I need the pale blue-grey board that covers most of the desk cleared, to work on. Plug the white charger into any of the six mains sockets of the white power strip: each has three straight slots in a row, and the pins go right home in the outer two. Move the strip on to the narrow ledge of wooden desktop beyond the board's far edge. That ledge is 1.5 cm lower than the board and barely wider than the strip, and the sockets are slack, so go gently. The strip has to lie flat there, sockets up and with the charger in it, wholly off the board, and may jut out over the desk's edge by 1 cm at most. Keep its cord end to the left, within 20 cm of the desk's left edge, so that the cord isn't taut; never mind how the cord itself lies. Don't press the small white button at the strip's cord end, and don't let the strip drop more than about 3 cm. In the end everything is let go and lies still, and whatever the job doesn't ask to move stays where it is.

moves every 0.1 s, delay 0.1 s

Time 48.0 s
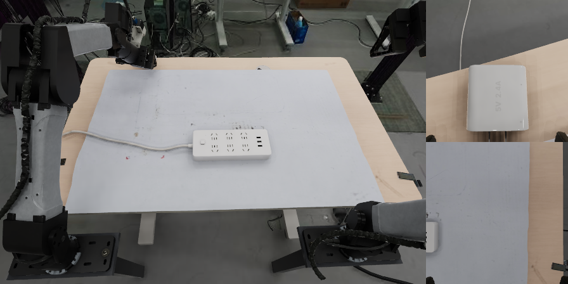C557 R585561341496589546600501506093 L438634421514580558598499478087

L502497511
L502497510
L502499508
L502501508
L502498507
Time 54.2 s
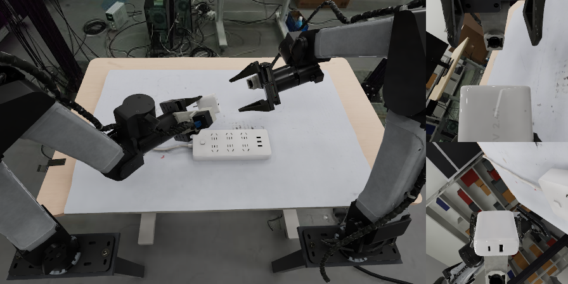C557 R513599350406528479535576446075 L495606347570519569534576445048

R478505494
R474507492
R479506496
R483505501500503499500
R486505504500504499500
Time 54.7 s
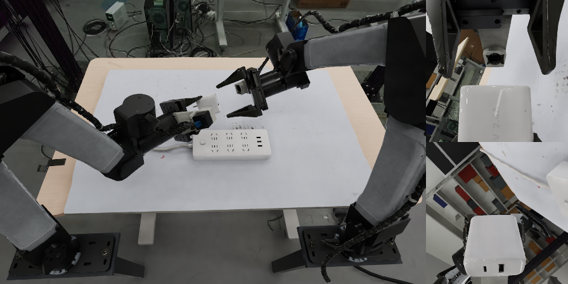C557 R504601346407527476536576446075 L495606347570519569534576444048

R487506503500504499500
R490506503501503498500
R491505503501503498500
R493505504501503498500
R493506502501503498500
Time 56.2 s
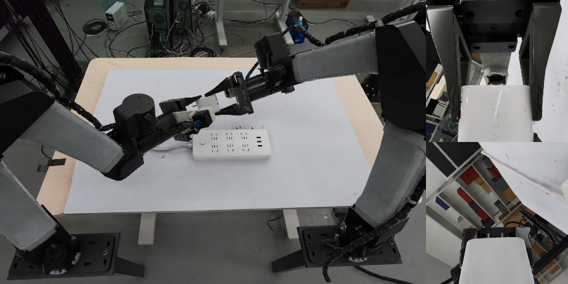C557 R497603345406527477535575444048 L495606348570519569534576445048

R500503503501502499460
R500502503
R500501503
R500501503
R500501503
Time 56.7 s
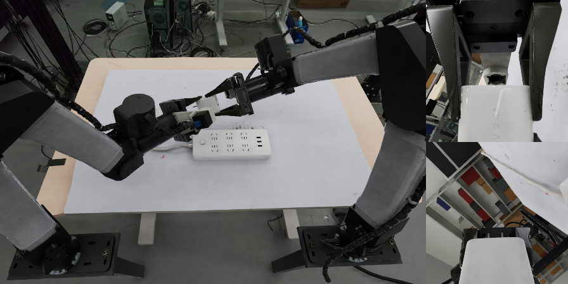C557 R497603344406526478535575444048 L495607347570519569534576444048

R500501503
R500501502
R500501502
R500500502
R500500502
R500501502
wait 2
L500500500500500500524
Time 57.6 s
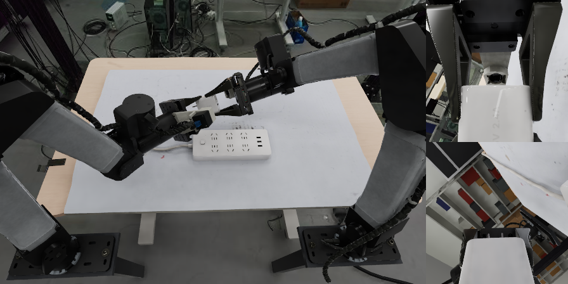C557 R497603345406527478535576445048 L495607348570519569534576445048

L500500500500501500524
L501500499500501500521
R500496495498497502490
R500494493497496503490 L499503500
R500494493497496503490 L499502500
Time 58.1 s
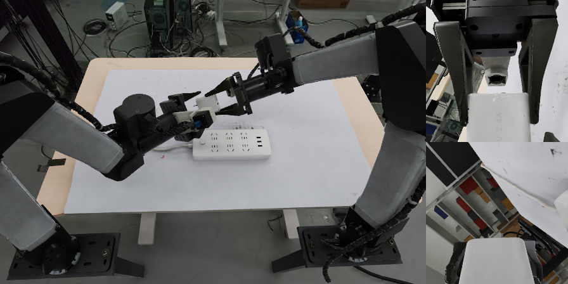C557 R497605347407532482536575445048 L495606347570518569534576445070

R499493494498496504490 L499489500502500498500
R499493496499497504490 L499475500505500496500
R499494498500498503490 L487467488507500495500
R499496499 L474462476508500495500
R506500498503497494490 L470480462497492492500
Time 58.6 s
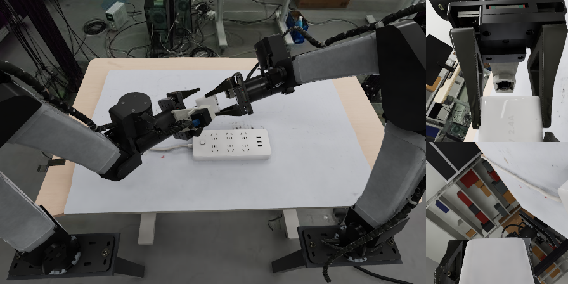C557 R497603345406528479535576445048 L493600344571513569536577448071

R513502497505495486490 L473498458486483490500
R523503495509491476490 L483517463475474489507
R533510490510489467490 L488527470468467488507
R543519483510488461490 L485528479466460488508
R548525478508487456490 L481528483465455489500
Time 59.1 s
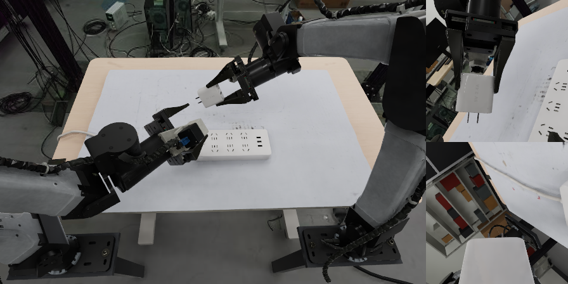C557 R500597347414545477550577461048 L492597326563516576554560442078

R551526476507486454490 L478518484468453488506
R552521478509486454490 L476512482470452487500
R552518480510486454490 L472511478472452488506
R552515479511485454490 L470513475473452490500
R552512481512485454490 L468518473473453492506
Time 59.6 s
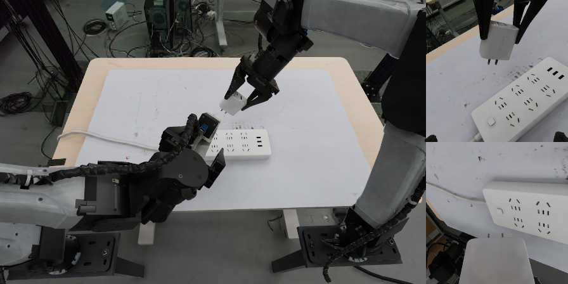C557 R515601342452584477587546483048 L496598314531542585589518458087

R553509484513485454490 L467519469472453492500
R543517486511488462490 L466526476477458494500
R534525488509492469490 L466532484481464495500
R524527491506496478490 L466536494488475500500
R517526494504499485490 L470533501494485504500
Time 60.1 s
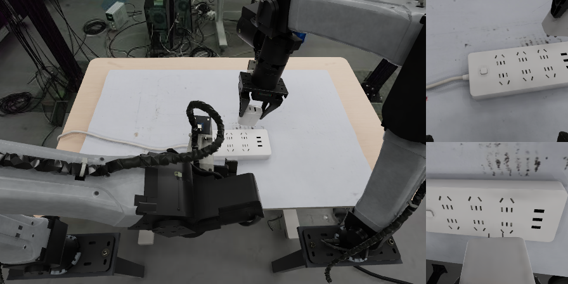C557 R525607336488598482599512502048 L494607306505564577600497496091

R510517498504501490490 L478520503498492505500
R507512498503501492490 L482513504500495506500
R506509497503502492490 L486507503501497506500
R506508495502502493490 L487505502501498507500
R509508495501502493490 L486505502501499508500
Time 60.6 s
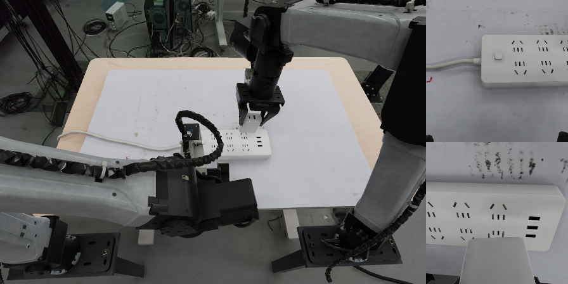C557 R524611336491598484599510504048 L492611306502566575600494502091

R510506496501503493490 L486505502501499508500
R510505497501503493490 L486504502501499508500
R511504497501503493490 L489502502501499507500
R511504496501502493490 L492500502501500504500
R511504496501502493490 L496498502
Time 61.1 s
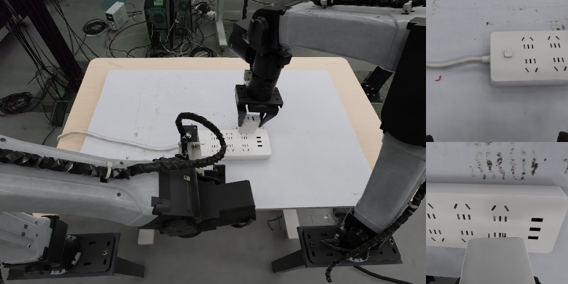C557 R524612336491598484600509503048 L489612306498566575600500503091

R509503497501502494490 L498497502
R506501498501501496490 L500496501
R504499499 L501496501
R503499499 L501497501
R502500499 L501497500
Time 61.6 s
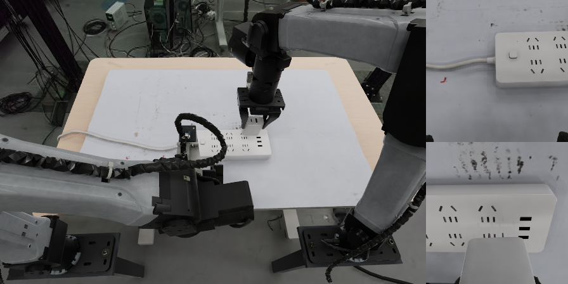C557 R526613335496599486600504502048 L488613307497566575600501503091

L501497500
R501501498 L501498500
L501498500
hold
hold
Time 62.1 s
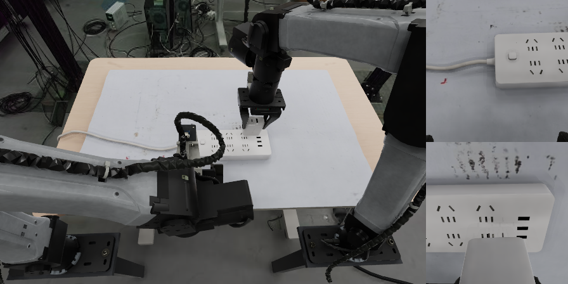C557 R526613335497599486600503502048 L488612307497566575600501503091

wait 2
R497501501
R495503503
R493504504
R490505505
R490506506
R490506507
R493506506
R493506506
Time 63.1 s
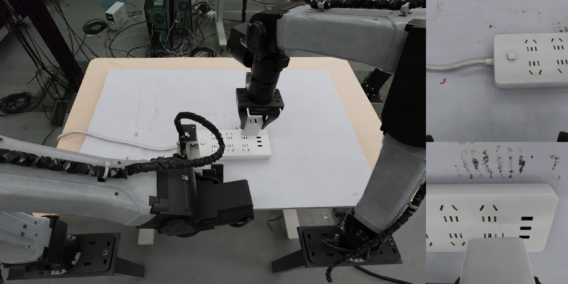C557 R525613335497599486600503503048 L488612307498565576600501503091

R494505505
R493505505
R494504504
R496503503
R497501503
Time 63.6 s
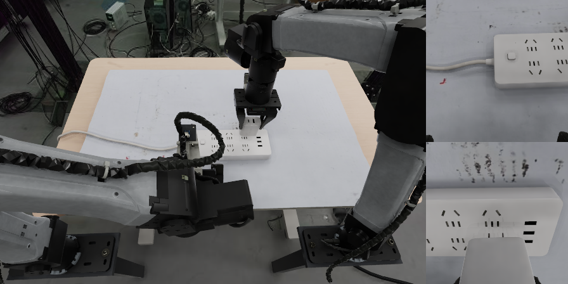C557 R524614336498599485600503502048 L488612307498565576600501503091

R499500502
hold
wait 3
R499501500499502499490
R498503500499505498490
R498504499499504498490
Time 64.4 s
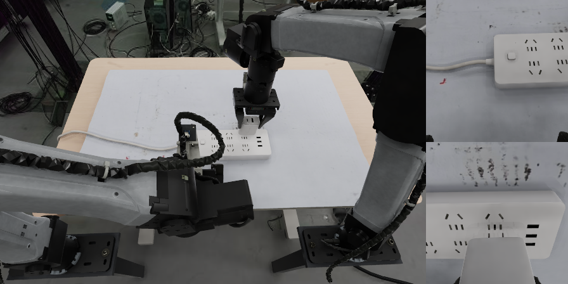C557 R523614337497599486600503501048 L488612307498565576600501503091

R498505498498502498490
R499505498
R499505498
R500503498
R500502498
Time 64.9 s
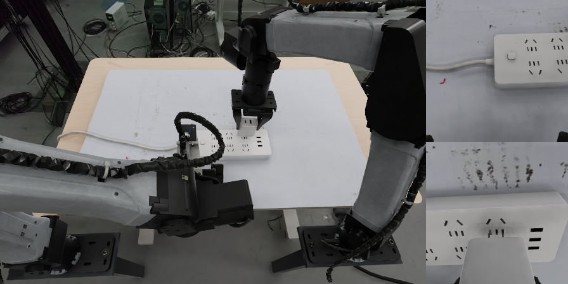C557 R523616337498599485600502499048 L488612307498565576600501503091

R500501498
R501501497
R501501497
R501501497
R501501498
R501501498
R501501498
R501501498
R501501498
R501501498
R501501498
R502501498
R501501498499500499490
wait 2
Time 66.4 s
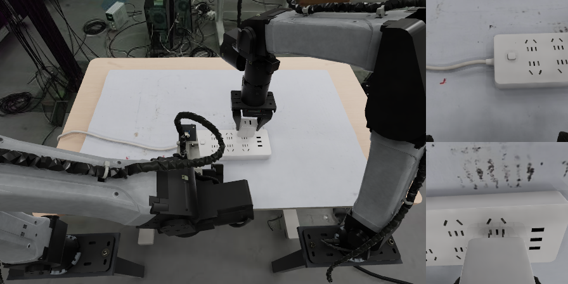C557 R523616336499599484600501499048 L488612307498565576600501503091

hold
hold
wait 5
R500502501499500500490
R500505501498500499490
R500508500
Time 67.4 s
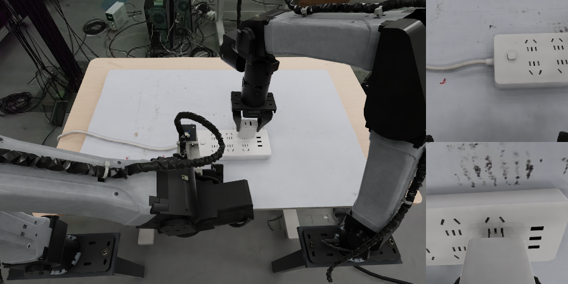C557 R523617335500598482600500499048 L488612307498565576600501503091

R500506501498500499490
R500506501
R501506501
R501506501
R501506501
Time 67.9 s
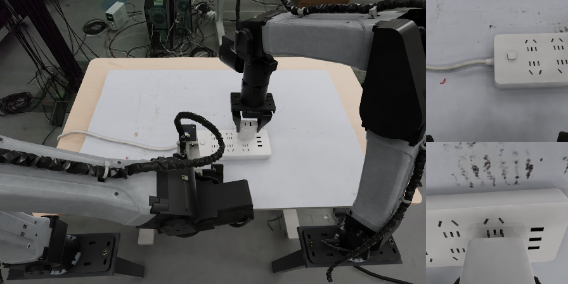C557 R523617336501598481600499499048 L488612307498565576600501503091

R501506501
R501506501
R501506501
R500506500
R500506500
R501506500
R501506501
R501506501
R500506500
R500500501501500501490
R499494502503500502490
R500494502503500502490
R500494501503500502490
R500494501503500502490
R500494501503500502490
R500494501503500502490
R500494501503500502490
R500494501503500502490
R500495501
R500495501
R500495502
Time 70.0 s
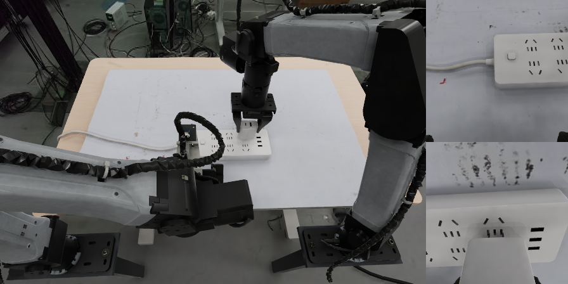C557 R523617335499599483600500499048 L488612307498565576600501503091

R500495502
R500495501
R500495500
R499496500
R500498500
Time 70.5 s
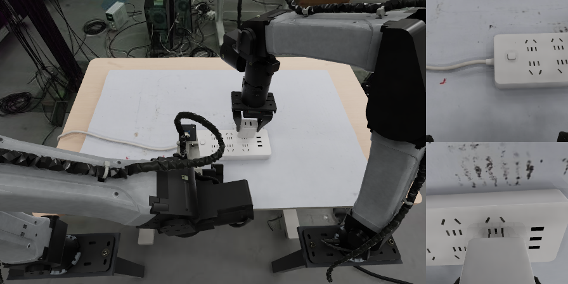C557 R523616336498599484600501499048 L488612307498565576600501503091

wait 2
R500502500498500499490
R500505499498500498490
R501508499497500498490
R501511499497500497490
R501511499496500497490
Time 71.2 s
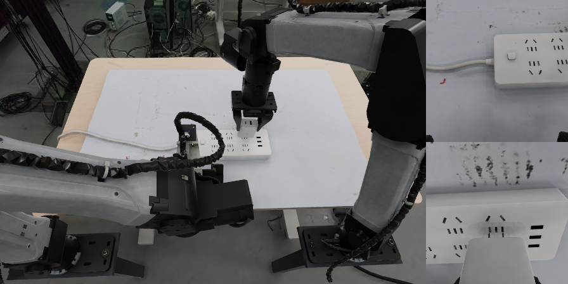C557 R523616336499599484600501499048 L488612307498565576600501503091

R501510499497500497490
R501510499497500498490
R501509499497500498490
R501509499497500498490
R500508499497500498490
R500505499
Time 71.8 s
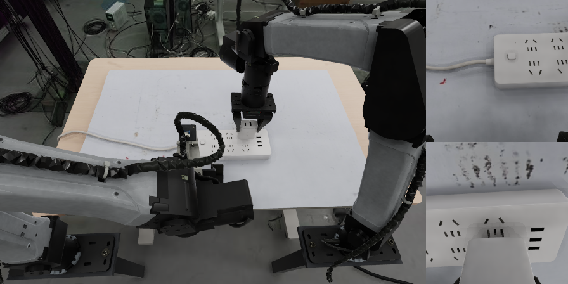C557 R523617335500598482600500499048 L488612307498565576600501503091

R500505499
R501505499
R501505499
R501504499
R501504499
R500504499
R500504499
R501504499
R501504500
R501504500
R500498500501500501490
R499493501503500502490
R499493501503500502490
R499493501503500502490
R499493501503500502490
R499493502503500502490
R499493502503500502490
R499493502
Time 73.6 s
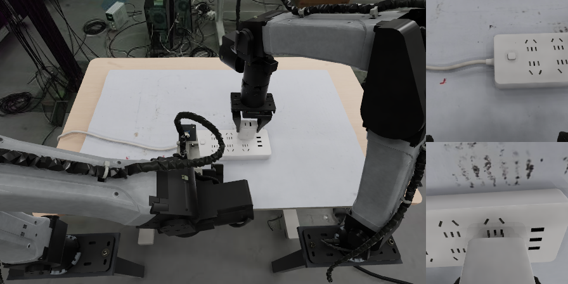C557 R523617335500598482600500499048 L488612307498565576600501503091

R499494502
R499494502
R499494501
R500496500
R500497499
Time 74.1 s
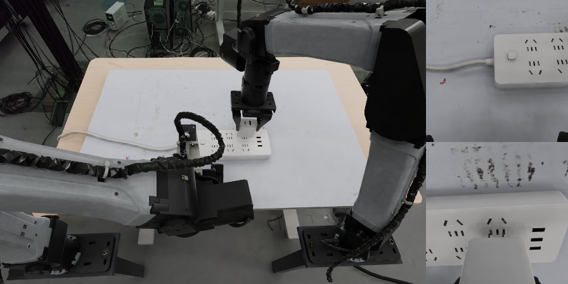C557 R523616336498599484600501499048 L488612307498565576600501503091

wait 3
R501502499498500499490
R501505499
R501508499497500498490
R501510499497500497490
R501510499497500497490
R501510499497500498490
R501510499497500498490
R501510499497500498490
R501510499497500498490
R501510499497500498490
R500509499497500498490
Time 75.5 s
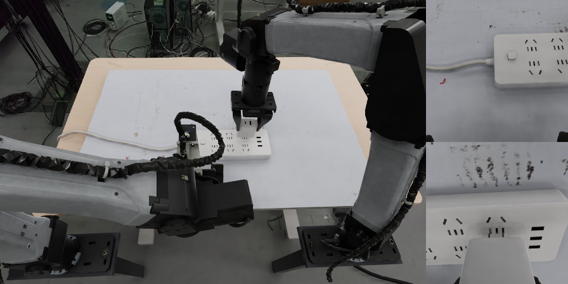C557 R523617336499599484600501499048 L488612307498565576600501503091

R500506499
R500502500
hold
hold
hold
R500502500
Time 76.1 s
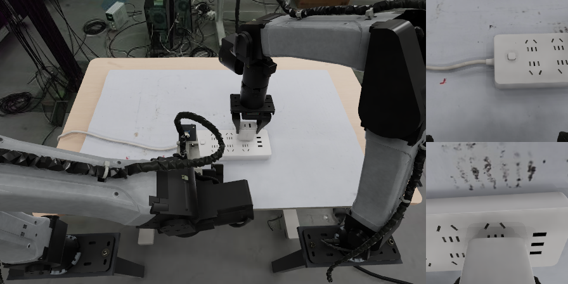C557 R523619336500598481600499499048 L488612307498565576600501503091

R500506500
R500507500
R500510500500500501490
R501512499
R501513499
R500511499
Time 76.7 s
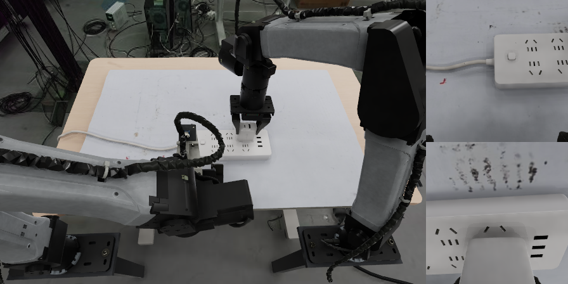C557 R523620335500598481600500499048 L488612307498565576600501503091

R500507499
R500506499
R500506499
R501506499
R501506499
R500505500
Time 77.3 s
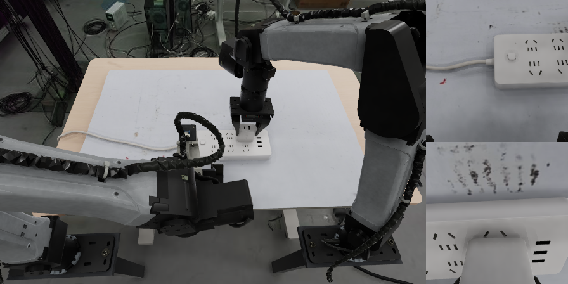C557 R523621335500598482600500499048 L488612307498565576600501503091

R500503499
R500503500
R500503500
R500503500
R500503500
R500503500
R500503499
R500503499
R500503499
R500503500
R500501500500499500517
R500499500500499500517
R500493500502499501528
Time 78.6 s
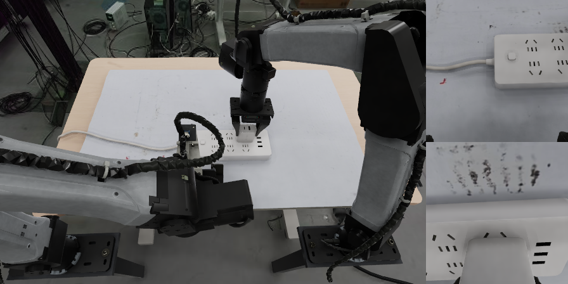C557 R523622335500598482600500499055 L488612307498565576600501503091

R499485502503499502514
R503456502508499506506
R507426502513498509500
R518432501522489513486 L507506503
R528451500528480515486 L514511507
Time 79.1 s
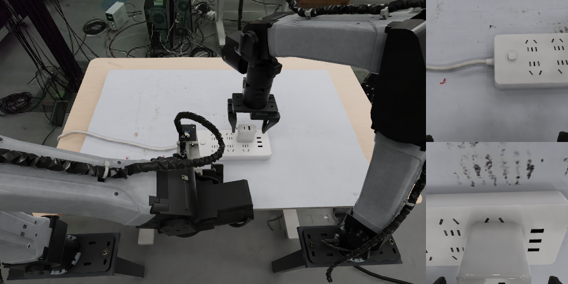C557 R524610336493599491600507502070 L488612307498565576600500503091

R535485499530473514479 L521517510
R531505505532470513486 L526521511
R524512514535467515479 L530520511
R519509519537466517486 L531518511
R515509520537464519479 L531517511
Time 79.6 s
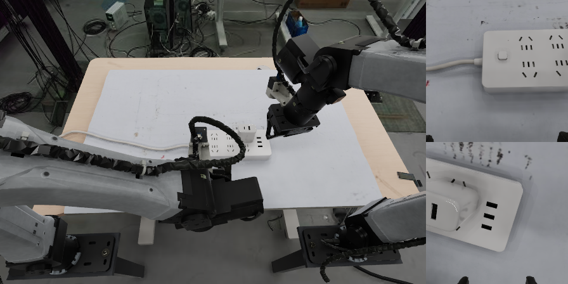C557 R543616328477596514592517535036 L494619311496566575600502504091

R512510520536463520486 L530518511
R506508519538461521481 L530519511
R500503518542461522488 L529520512
R489499519543462522490 L527519511
R481497520543464521495 L525518510
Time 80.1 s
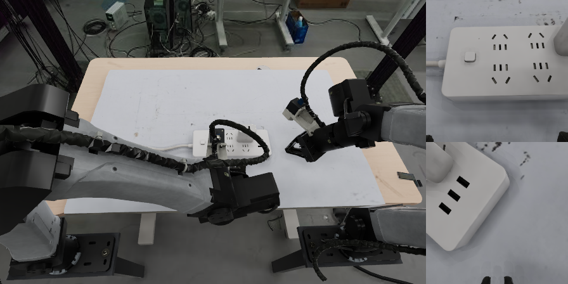C557 R552629328448581528569520569008 L503625315496566575600501504091

R479494521538470517492 L522515508
R481491519533476514500 L519513506
R487483520527484510500 L513509504
R491480518520489507500 L509507503
R494481515514494505500 L507506502
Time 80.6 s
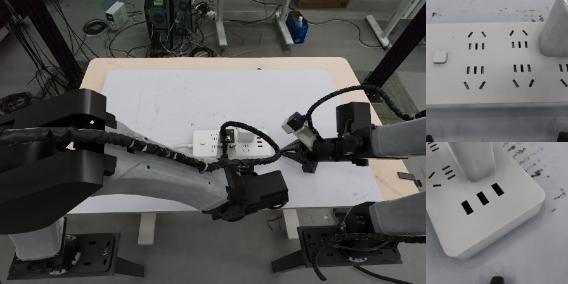C557 R547633330430564532548509587000 L507628317497565576600501503091

R495485511509496504500 L506506502
R496487509507497503500 L506506501
R497489508506498503500 L506506501
R498490507504499503500 L505505501
R499492506503499502500 L503503501
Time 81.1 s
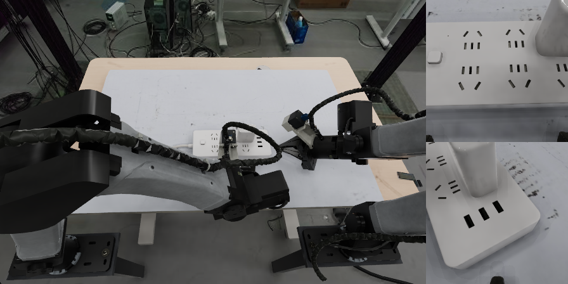C557 R546630332427559534544503590000 L508630317497566575600501503091

R500494505 L502501501
R500496504
hold
hold
hold
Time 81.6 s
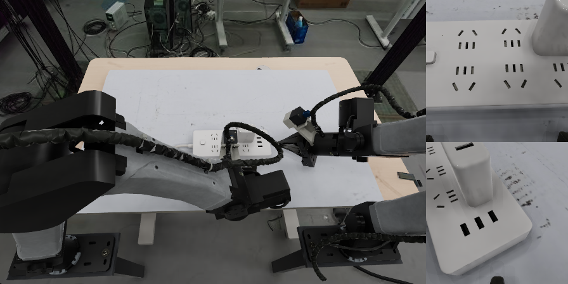C557 R546628333426557535543501590000 L509630317498566575600501503091

hold
R497506501499500499514 L501505504
R493511503499499499506 L504509508500499501500
R490512503 L504508511
R489510502 L503503512501499499500
R489507504 L499497511
R489508505499502499500 L496494511501501497500
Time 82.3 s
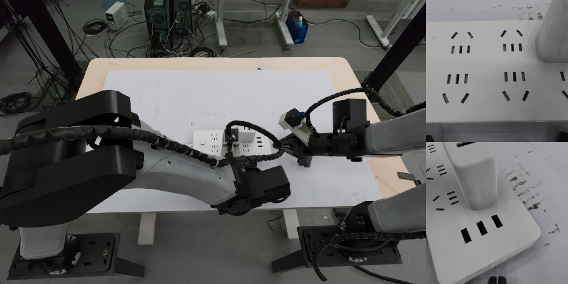C557 R542630334424557533540501591003 L510632321496565576600501504091

R487510508497503498500 L489494512
R484510511496503498500 L481493514499501498500
R477507518497503498500 L476489520
R473504525499503499500 L472489524499500497500
R472502529500504499500 L471490526
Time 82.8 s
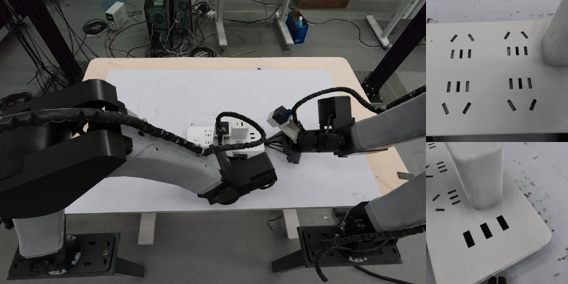C557 R535633338425559530539503592003 L502634327495568573600503504091

R472501530500504499500 L472491526500501497500
R472501530500504499500 L472491525500502497500
R471501529500504499500 L473491524500502498500
R471502528500504499500 L473491524500502498500
R470502528500504499500 L474492524500503498500
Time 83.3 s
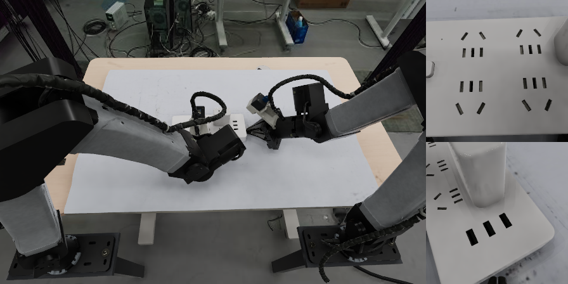C557 R525633348425559530539503592003 L489634336494570571600503506091

R470503528500504499500 L473493524499503497500
R469503527500504499500 L473493523499503497500
R469503527500504499500 L473493523499503498500
R469503526500503499500 L474494522500503498500
R469504525499503499500 L474494522500504498500
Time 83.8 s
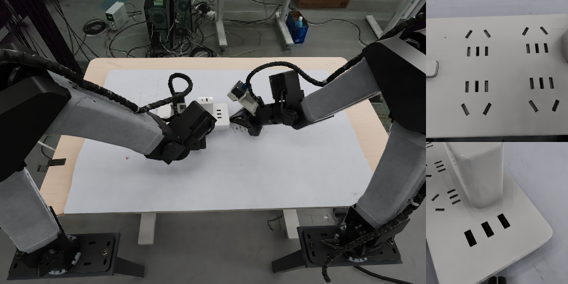C557 R512632360425559532540502592003 L475634347493573569600502507091

R469505524498503499500 L473495522500504498500
R469507523498503499500 L473495522499504499500
R469508522498503499500 L473496522499504499500
R469509522498503498500 L473496521500504499500
R469509521498503498500 L472497521500504499500
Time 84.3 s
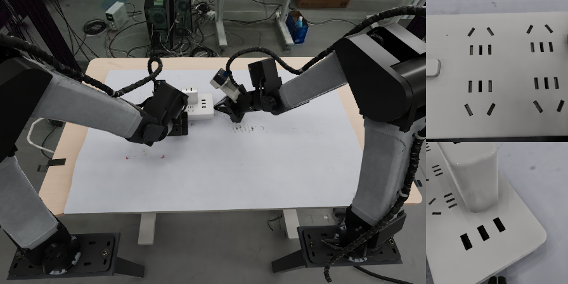C557 R500632371425558532540501591003 L463634357494574567600501507091

R468509521498503498500 L472497521501504499500
R468510521497502498500 L474498521501504499500
R468511521497502498500 L475498522501504499500
R468512521497503498500 L477499523502504499500
R468510520498503498500 L477498526502504499500
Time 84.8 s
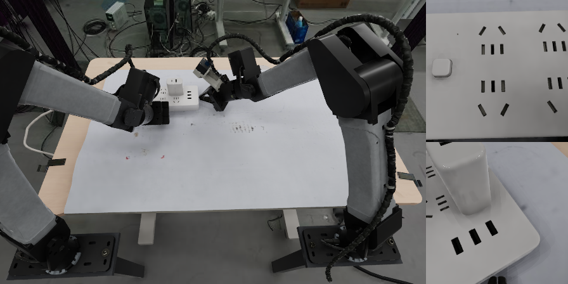C557 R489632380425558532540502592003 L450634364494575566600501507091

R467508519498502498500 L476498527502504499500
R469504517499502499500 L478497525502504499500
R471502515 L481496522502504500500
R477502510499502499500 L489496517502504500500
R481502507 L494495513503503499500
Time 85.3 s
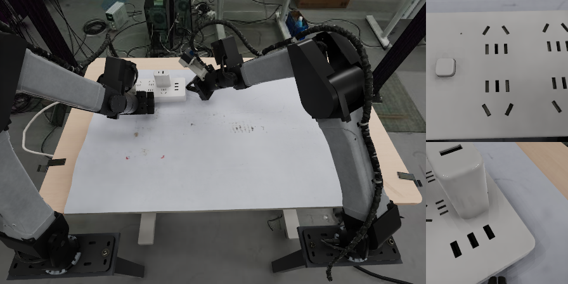C557 R478630390425558533540501591003 L439634374495575566600501507091

R487505502 L499495509502503499500
R491507500 L502495506502502499500
R493510498 L504495505503502499500
R494512497 L504496505503502499500
R494512498 L504495505503502499500
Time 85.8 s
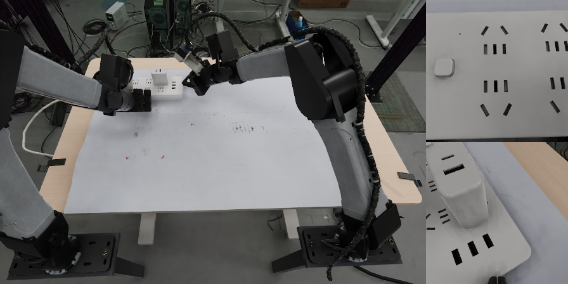C557 R476628391425558533540501591003 L438634375496575566600501506091

R494512498 L504495505503502499500
R495511497 L503496504503501499500
R496511496 L503496504503501499500
R497510496 L502496503
R499510496 L502498502
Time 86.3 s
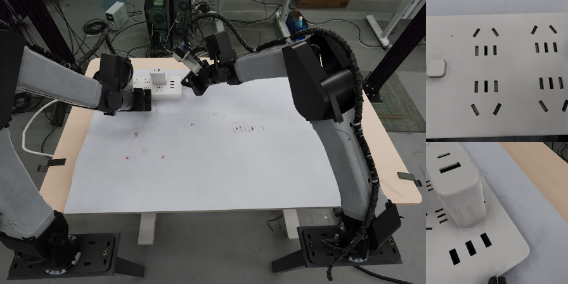C557 R474629392426558534543500591003 L438633376496574567600501504091

R500508496
R501503497
R501494500
R501491502
R501491502
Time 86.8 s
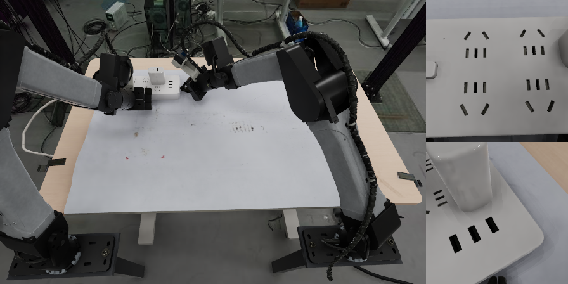C557 R474633390427560533542502591003 L438633376497573568600501504091

R501491502
R501492501
R501492501
R501492501
R501492501
R501492502
R501493502
R501493502
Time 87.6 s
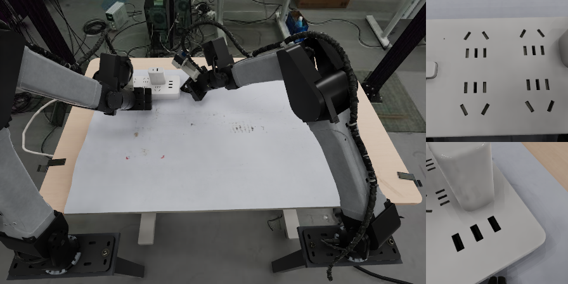C557 R474633390427560532542502591003 L438633376497573568600500504091

R500493502
R500494502
R499496502
R499497502
R499498502
